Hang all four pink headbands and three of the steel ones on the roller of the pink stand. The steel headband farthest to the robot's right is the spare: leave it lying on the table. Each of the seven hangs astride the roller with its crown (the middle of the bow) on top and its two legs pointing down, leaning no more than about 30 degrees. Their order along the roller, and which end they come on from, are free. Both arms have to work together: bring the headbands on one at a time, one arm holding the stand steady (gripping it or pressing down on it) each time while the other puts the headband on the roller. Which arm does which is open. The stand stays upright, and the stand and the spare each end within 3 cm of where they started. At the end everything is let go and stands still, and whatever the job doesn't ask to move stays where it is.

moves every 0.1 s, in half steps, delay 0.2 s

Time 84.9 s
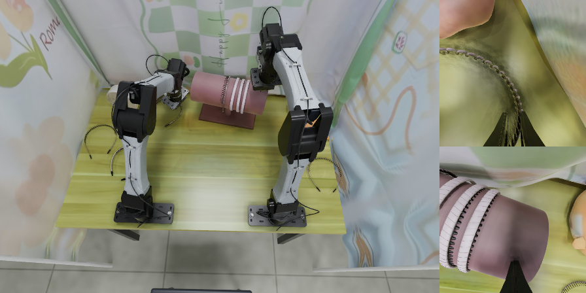C563 R540675397497597525599500514000 L454723416489595530561483577014

R486578492477498498500 L463510474479502522500
R485578493477498498500 L476514488490502514500
R486578492477498498500 L483510493495502509500
R486578492477498498500 L486508490495502507500
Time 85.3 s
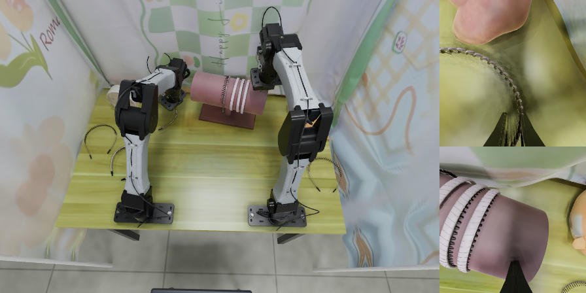C563 R540675397497597525599500514000 L450724412479596520562498578014

R486578492477498498500 L486506492495502505500
R485578493477498498500 L486506490495502505500
R485578493477498498500 L488506492494502503486
R485578493477498498500 L488506492494502503486
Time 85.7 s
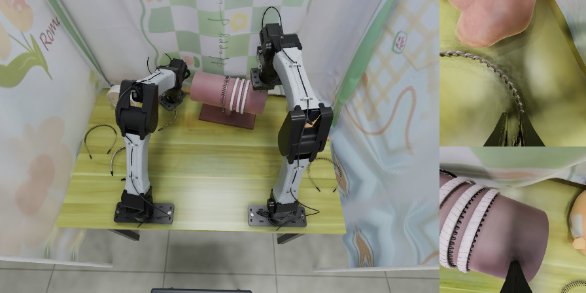C563 R540675397497597525599500514000 L450724412478595520562498578014

R486578492477498498500 L490506491494502503500
R486578492477498498500 L493504493
R485578493477498498500 L493504495
R486578492477498498500 L495472497504500499498
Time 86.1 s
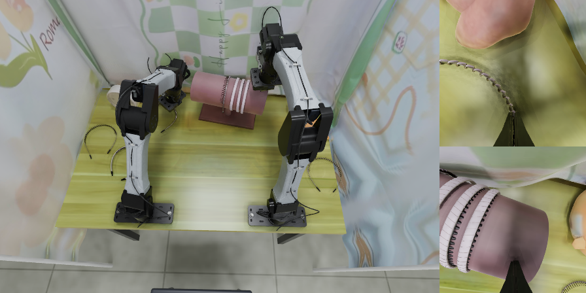C563 R540675397497597525599500514000 L449724412477595520563499577003

R486578492477498498500 L495438497512500498498
R485578493477498498500 L495418483516510487498
R485578493477498498500 L495400468522518474498
R485578493477498498500 L500392465524526463498
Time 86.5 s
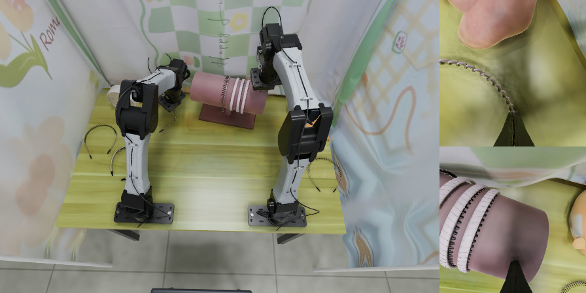C563 R540675397497597525599500514000 L449723410477595519565500576003

R486578492477498498500 L509398468523532459498
R486578492477498498500 L521412470521538458498
R485578493477498498500 L529420471519542458498
R486578492477498498500 L534420476519544458498
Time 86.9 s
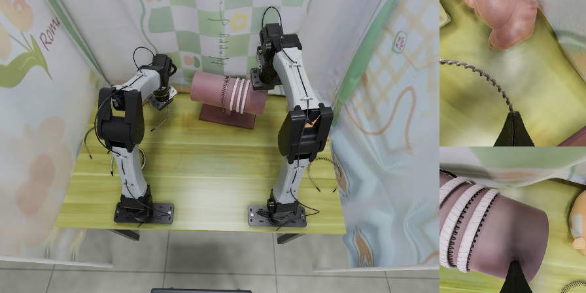C563 R540675397497597525599500514000 L446709406495595530571482568003

R486578492477498498500 L537418481521544458498
R485578493477498498500 L540418483521544458498
R486578492477498498500 L541420481522546460498
R486578492477498498500 L546418484522546460498
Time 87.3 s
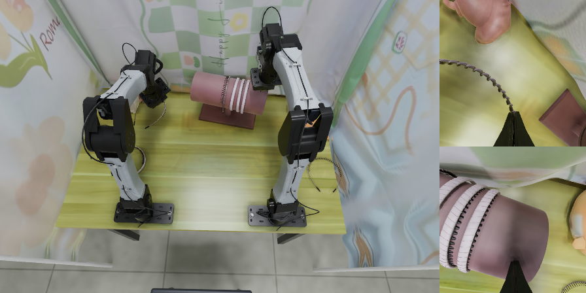C563 R540675397497597525599500514000 L447700404517592536577465553003

R485578493477498498500 L547412490523546459498
R485578493477498498500 L549404500528546461498
R486578492477498498500 L550396508534544460498
R486578492477498498500 L550400510534546462498
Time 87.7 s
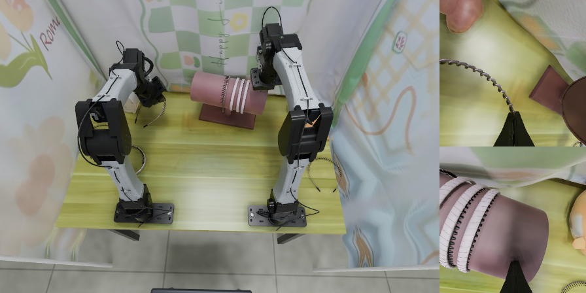C563 R540675397497597525599500514000 L450694402538586534578451537003

R486578492477498498500 L552406507530546462498
R485578493477498498500 L553412511532546462498
R486578492477498498500 L553426511530546460498
R486578492477498498500 L552434507528544461498
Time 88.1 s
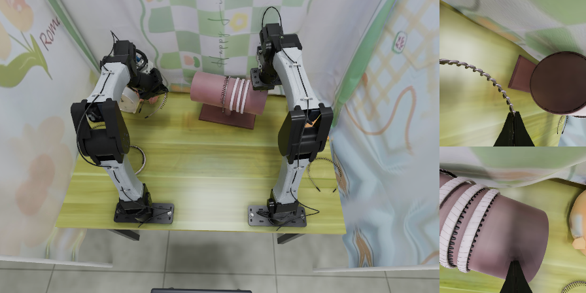C563 R540675397497597525599500514000 L455683404557575534575436515003

R486578492477498498500 L552432509530544460498
R486578492477498498500 L552430509532544460498
R486578492477498498500 L552430509534544460498
R485578493477498498500 L552434507536542459498
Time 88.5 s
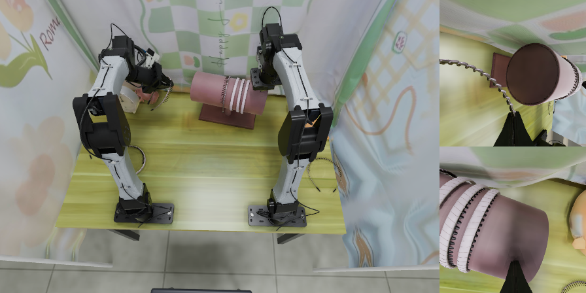C563 R540675397497597525599500514000 L461678406573563527566425496003

R485578493477498498500 L552436507536542459498
R486578492477498498500 L555438503538542459498
R486578492477498498500 L556440505540542459498
R485578493477498498500 L557444500540540459498
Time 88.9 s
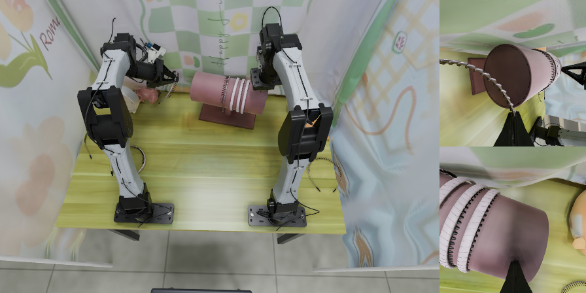C563 R540675397497597525599500514000 L466674408585549518552418477003

R486578492477498498500 L563448499542538458498
R486578492477498498500 L564458495539528465498
R485578493477498498500 L560466494533520470498
R486578492477498498500 L551468489520512476498
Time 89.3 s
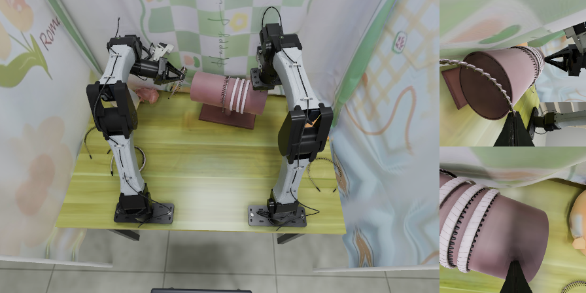C563 R540675397497597525599500514000 L473672408593536507535416459003

R486578492477498498500 L542476483509508480498
R486578492477498498500 L535476482505504483498
R486578492477498498500 L531470478501502484498
R485578493477498498500 L530466475498502486498
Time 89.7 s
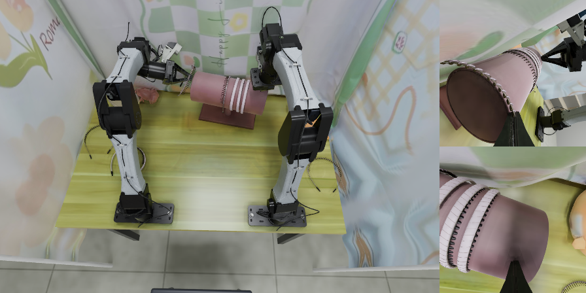C563 R540675397497597526599499514000 L478674409595530506529418450003

R485578493477498498500 L536470474496504489498
R484578491477498498500 L540472471496506489498
R484578491477498498500 L542474471496506490498
R484578491475498498500 L541476469496508490498
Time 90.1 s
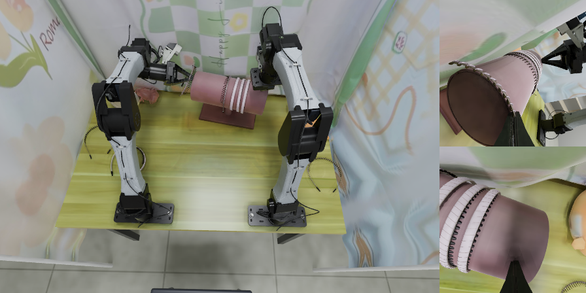C563 R540675397497597526599499514000 L479674410595529508529418450003

R484578491475498498500 L539476469496508490498
R484578491476498500500 L539476469496510490498
R484578491476498500500 L539476469497510492498
R484578491476498500500 L539474469499510492498
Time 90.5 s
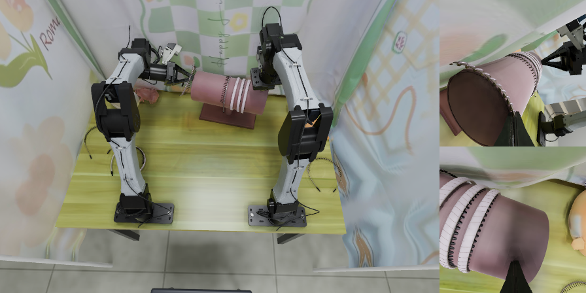C563 R540675397497597526599499514000 L479674410595528509529418450003

R484578491476498500500 L539474469499510492498
R484578491476498500500 L539474469497510492498
R484578491476498500500 L539474469497510492498
R484578491476498500500 L524466474499510492498
R484578491476498500500 L510460476499510492498
R482578491476498500500 L509458484505510491498
R482578489476498500500 L510458498514508489498
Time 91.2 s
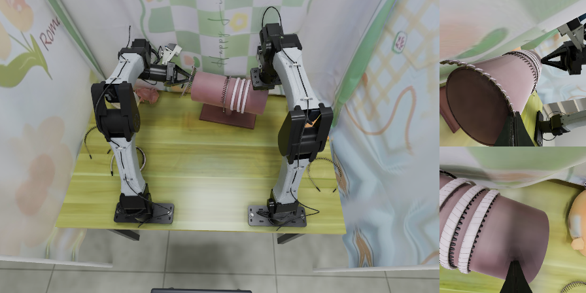C563 R540675397498597526599499514000 L479674407595530506530415456003

R482578489476498500500 L508462501512506488498
R484578489476498500500 L518468497510504488498
R482578489476498500500 L526474496508504488498
R484578489476498500500 L529476489504502487498
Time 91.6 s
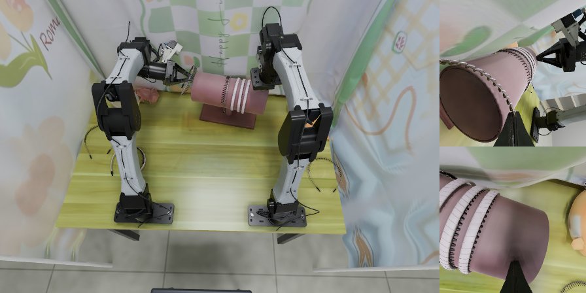C563 R540675397498597526599499514000 L479672407595530505529417452003

R484580489476498500500 L531478480498504488498
R482578489476498500500 L528474475496502489498
R482578489476498500500 L526476475499502492498
R484578489476498500500 L528480475497502492498
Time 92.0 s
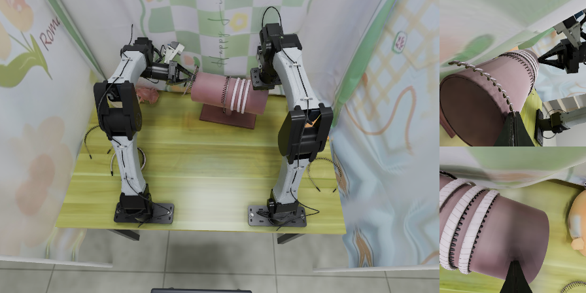C563 R540675397498597526599499514000 L481673408596528506527418450003

R482578489476496500500 L528484477497504494498
R484578489476498500500 L523484478497504494498
R484578489476498500500 L517482481
R482578489476498500500 L515482481
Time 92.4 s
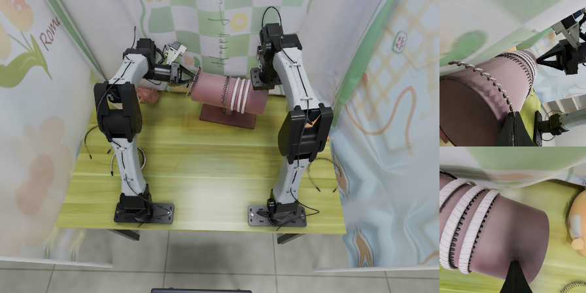C563 R540675397498597526599499514000 L483673408596526505525417450003

R484578489476498500500 L513482482
R484578489476498500500 L513482482
R482578489476498500500 L513482482
R482578489476498500500 L512482486
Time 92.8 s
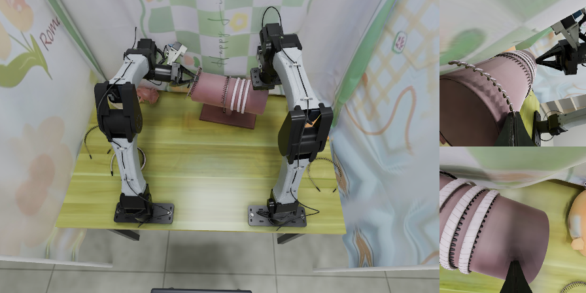C563 R540675397498597526599499514000 L484674407596526505525416451003

R484578489476498500500 L507480491
R484578489476498500500 L501478496
R482578489476498500500 L499480496
R482578489476498500500 L500484498
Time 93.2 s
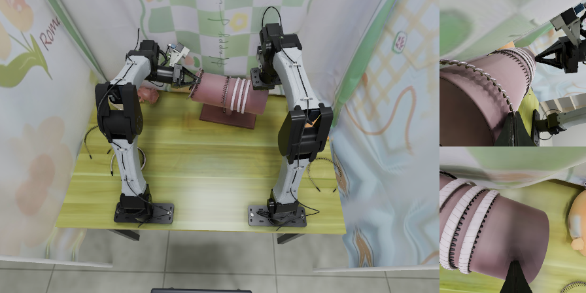C563 R540675397498597526599499514000 L485673406596526504525416451003

R484578489476498500500 L500490500
R484578489476498500500 L500494500
R482578489476496500500 L500494500
R482578489476496500500
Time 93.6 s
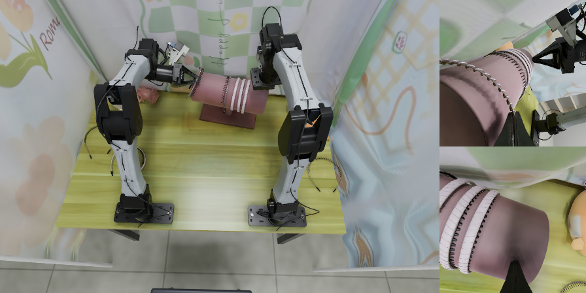C563 R540675397498597526599499514000 L485672405596526504525417450003

R484578489476498500500
R484578489476498500500
R482578489476498500500
R482578489476498500500
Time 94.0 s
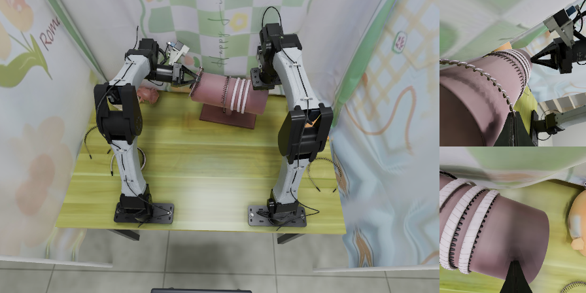C563 R540675397498597526599499514000 L485671405597525504523416450003

R484578489476498500500 L520500497
R484578489476498500500 L541502493498500502498
R482578489476498500500 L560502482489500508498
R482580489476498500500 L567504478483498517498
R482578489476498500500 L568510484480498528498
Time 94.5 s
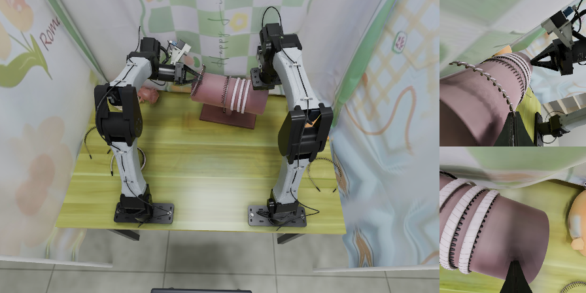C563 R540675397498597526599499514000 L490670405597524505523419446003

R482578489476498500500 L566514493482496536498
R482580489476498500500 L539510505491496528498
R482578489476496500500 L519508515499494518498
R484578489476496500500 L503518516496494513514
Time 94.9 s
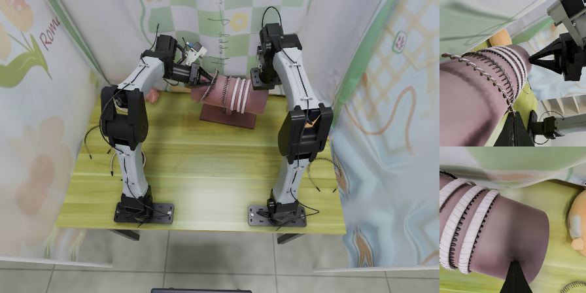C563 R540675397498597526599499514000 L501669401593536500532418452003

R484578489476498500500 L498520514495496509513
R482578489476498500500 L496516515497496507509
R482578489476498500500 L498516513497498507500
R482578489476498500500 L500516510
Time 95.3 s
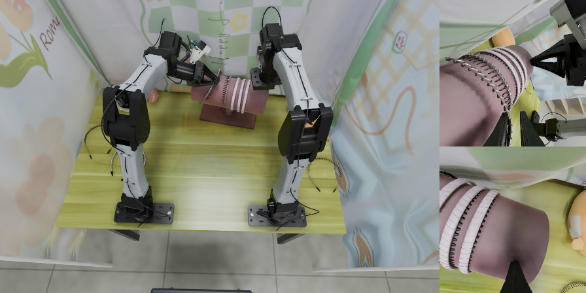C563 R540675397498597526599499514000 L502670402592539501535419453015

R484578489476498500500 L499518508
R484578489476498500500 L501516506503496516508
R482578489476498500500 L504510501507492529508
R482578489476498500500 L508502499513490540500
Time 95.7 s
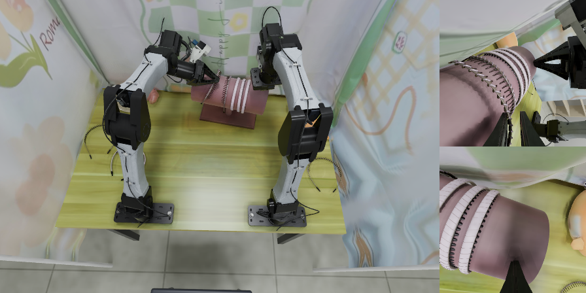C563 R540675397498597526599499514000 L501671403591542502538419455019

R482578489476498500500 L510496496516490546500
R482578489476496500500 L504496497517488550500
R482578489476496500500 L496494501519486550500
R482578489476498500500 L483492505517486542500
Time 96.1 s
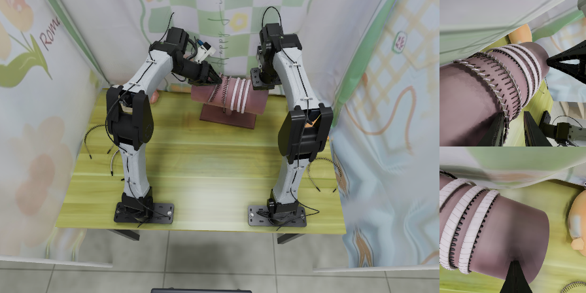C563 R540675397498597526599499514000 L504673402581559506554430454022

R484578489476498500500 L473490507516488536500
R482578489476498500500 L459488509512490524500
R482578489476498500500 L449486513511492516500
R482578489476498500500 L456454504510496510500
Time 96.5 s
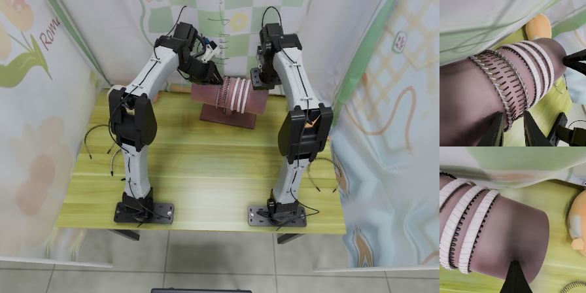C563 R540675397498597526599499514000 L503673402569571511567442454022

R484578489476498500500 L455420498509498507500
R482578489476496500500 L472426503513500502500
R482578489476496500500 L487458506512502500500
R484578489476498500500 L492496499
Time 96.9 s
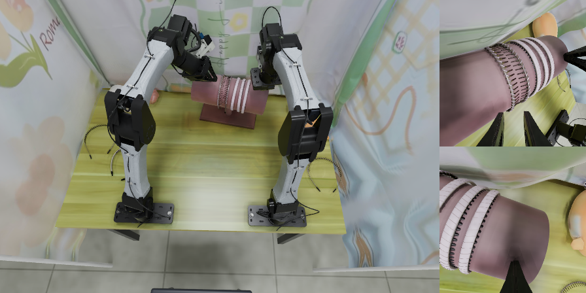C563 R540675397498597526599499514000 L497664402567573515570446454022

R484580489476498500500 L494502499
R482578489476498500500 L494502499
R482578489476498500500 L494502499
R482578489476498500500 L494502499
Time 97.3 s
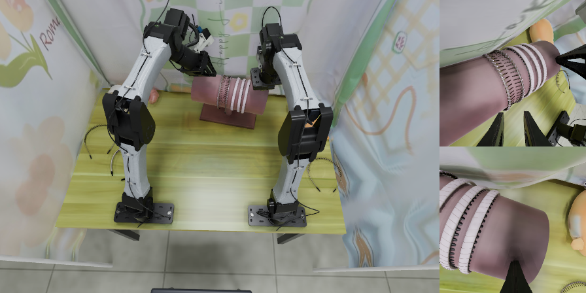C563 R540675397498597526599499514000 L497663402567573515570446453022

R482578489476498500500 L494502499
R482580489476498500500 L496500499
R482578489476498500500
R484578489476498500500
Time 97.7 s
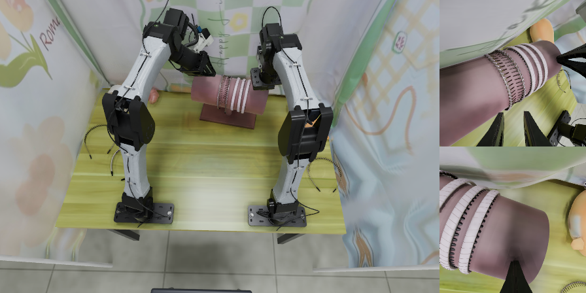C563 R540675397498597526599499514000 L496663403566573515570447452022

R482578489476496500500
R482578489476496500500 L484502491499484506500
R484578489476498500500 L467502483500470512500
R482578489476498500500 L446508469498458514520
R484578489476498500500 L434500459503452516520
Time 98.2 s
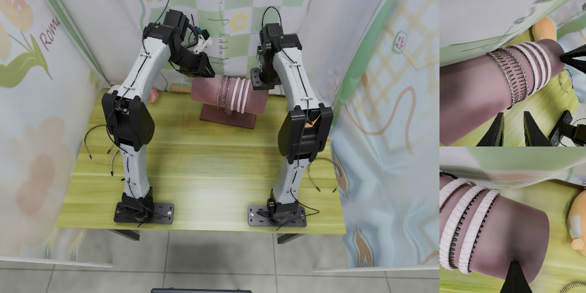C563 R540675397498597526599499514000 L494666402563576517574449456022

R482578489476498500500 L444496467502460512509
R482578489476498500500 L440510468500462510500
R484578489476498500500 L436526468500462510500
R482578489476498500500 L430536459496462511500
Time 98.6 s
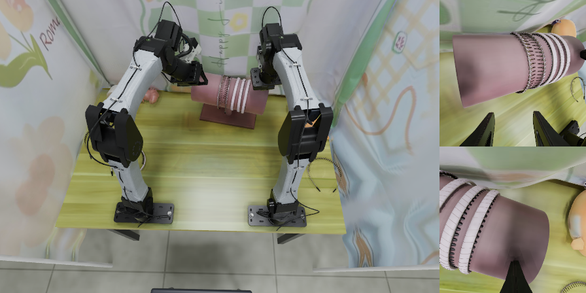C563 R540675397498597526599499514000 L486667396553579529584455469042

R482578489476498500500 L430530459500464510500
R482578489476498500500 L430528461501464508500
R482578489476498500500 L430532459501466508500
R482578489476496500500 L451522472501474506500
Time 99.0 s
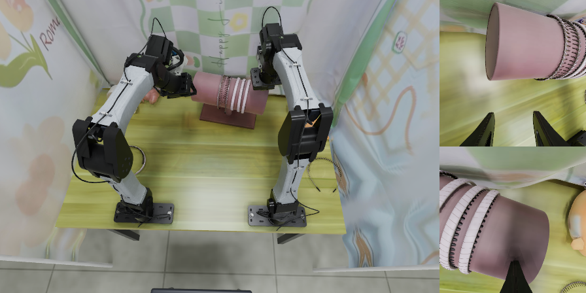C563 R540675397498597526599499514000 L475674388543583535590460484042

R482578489476496500500 L453524472501476506500
R482578489476498500500 L448530470503474508500
R482578489476498500500 L436538460501470508500
R482578489476498500500 L453524474503478506500
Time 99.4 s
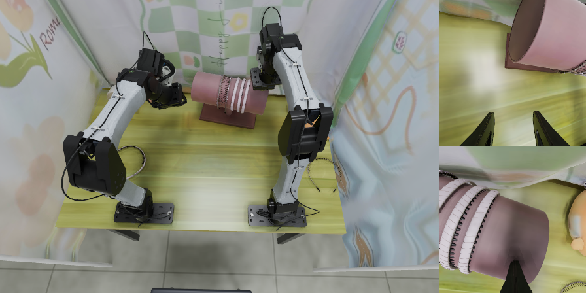C563 R540675397498597526599499514000 L466680383535585540593464494042

R482578489476498500500 L453524474503478506500
R484578489476498500500 L448532470503476506500
R484578489476498500500 L436544460501472508500
R482578489476498500500 L455528473501478506500
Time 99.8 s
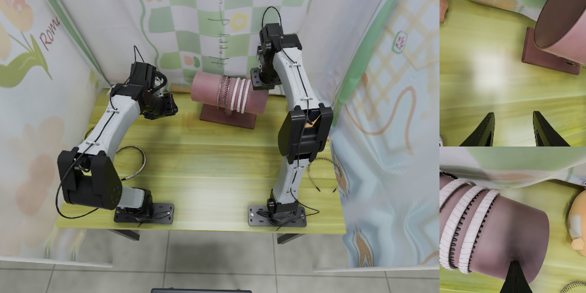C563 R540675397498597526599499514000 L458685377528586543595468504042

R482578489476498500500 L455530473501476506500
R484580489476498500500 L448536470501474508500
R482578489476498500500 L438548458501470508500
R484578489476496500500 L455532473501476508500
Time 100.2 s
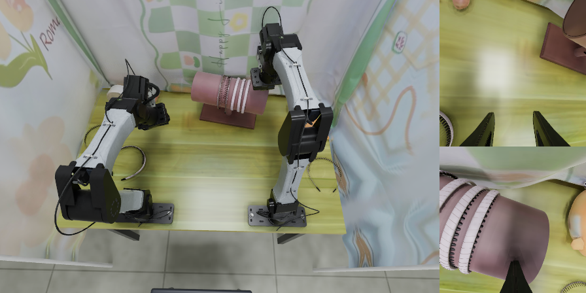C563 R540675397498597526599499514000 L450691371520587545595471514042

R482578489476498500500 L455534473501476508500
R482578489476498500500 L449540472502472510500
R482578489476498500500 L438552460502468510500
R484578489476498500500 L457534473501474508500
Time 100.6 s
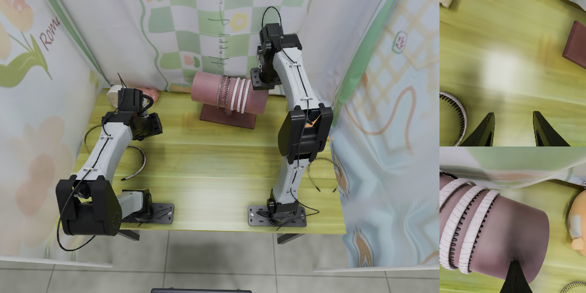C563 R540675397498597526599499514000 L443697366511588547594475524042

R482578489476498500500 L461532476501474508500
R482578489476496500500 L462534482503472508500
R484578489476498500500 L459538477501470508500
R482578489476498500500 L464534478499472508500
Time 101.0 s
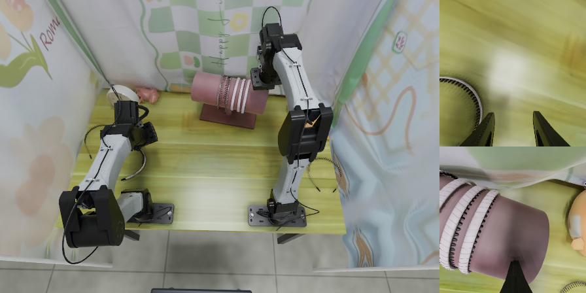C563 R540675397498597526599499514000 L436703362502588548591479535042

R482578489476498500500 L473522486501478508500
R482578489476498500500 L476520490503478508500
R482578489476498500500 L480518491503478508500
R482578489476496500500 L482520491501478506500
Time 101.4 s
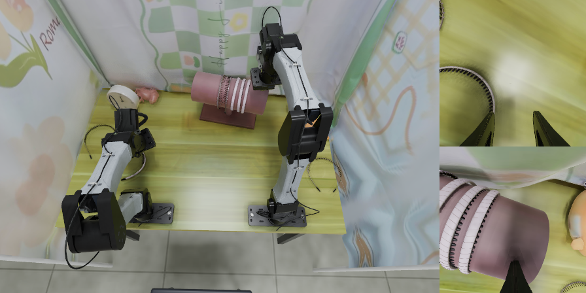C563 R540675397498597526599499514000 L432708359494588547588483543042

R482578489476496500500 L483518493501478506500
R484578489476498500500 L486518492503478506500
R482578489476498500500 L488520492501480506500
R482578489476498500500 L488520492501480506500
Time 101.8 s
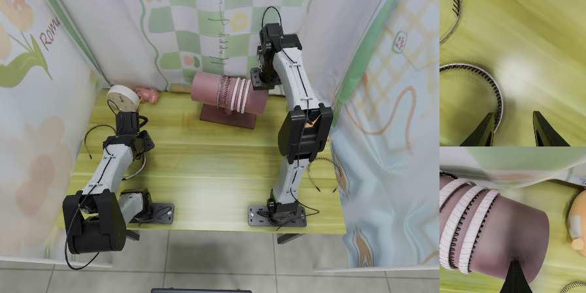C563 R540675397498597526599499514000 L430710358488588546585485551042

R482578489476498500500 L491512495503486504500
R482578489476498500500 L493510495500490502500
R484578489476498500500 L495508497500492502500
R484578489476498500500 L498508498500494502500
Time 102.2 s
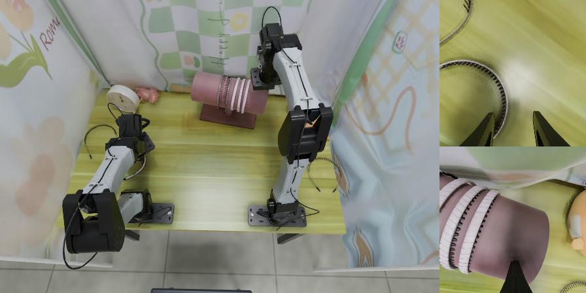C563 R540675397498597526599499514000 L429712357484587546582486556042

R482578489476498500500 L498508498500494502500
R482578489476498500500 L500508498
R482578489476498500500 L499508496
R482578489476498500500 L500506498
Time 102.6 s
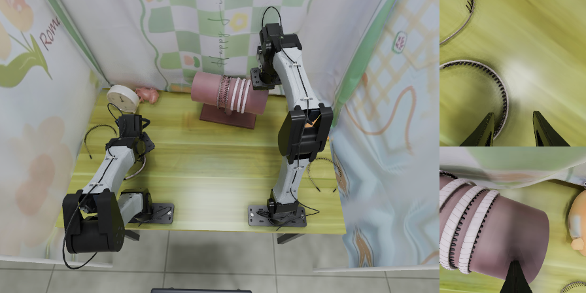C563 R540675397498597526599499514000 L428712357482587546581487557042

R482578489476496500500 L500502498
R484578489476498500500
R484578489476498500500
R482578489476498500500
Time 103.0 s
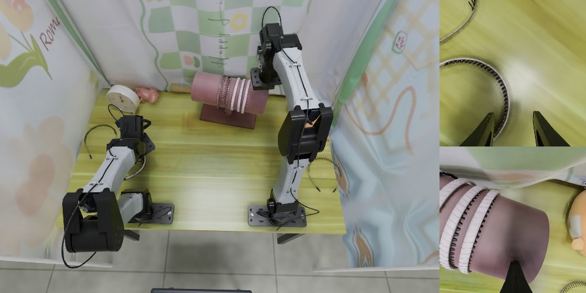C563 R540675397498597526599499514000 L428712357481587545580487558042

R482578489476498500500 L491524510486500500500
R482578489476498500500 L483546521472500501500
R482578489476498500500 L485548521469502499500
R482578489476498500500 L488530522478502500500
R484580489476496500500 L493508528490504500500
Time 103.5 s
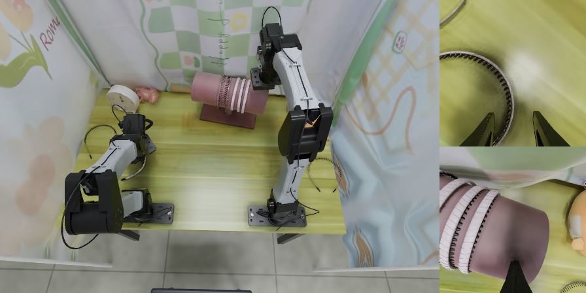C563 R540675397498597526599499514000 L427722356481594530580497560042

R482578489476496500500 L496506525494504499500
R482580489476498500500 L496500523498502498500
R484578489476498500500 L497504517
R484578489476498500500 L498504511
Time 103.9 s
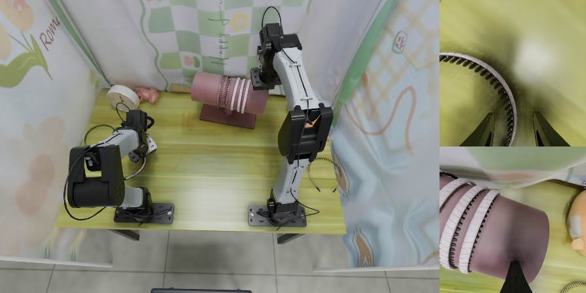C563 R540675397498597526599499514000 L427724358481595525580501560042

R482578489476498500500 L499504506
R484578489476498500500 L499504504497502496460
R482578489476498500500 L499504504497502496460
R482578489476498500500 L500504502495502497483
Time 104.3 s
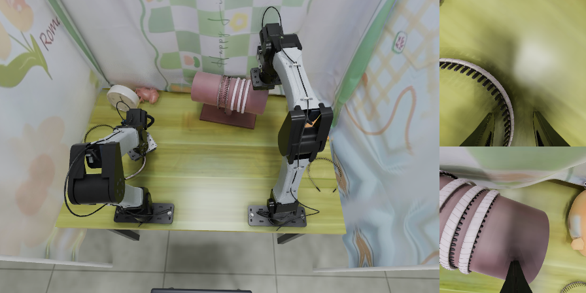C563 R540675397498597526599499514000 L427724359480595525580501560018

R482578489476498500500 L502504502495504497500
R484578489476498500500 L502502502497504496500
R482578489476498500500 L502504498
R482578489476496500500 L504488497506502497498
